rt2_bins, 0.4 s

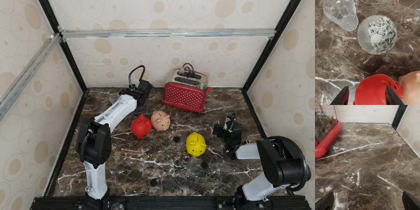R 383 -324 79, 86 -25 -45, -22 -97 10, 92. L 434 179 160, 48 23 -85, 27 -96 -10, 49. Camera -141 60 879, 64 0 -77, -1 -100 0

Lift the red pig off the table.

0 128 128 128 128 128 128 0 132 109 132 122 144 133 122
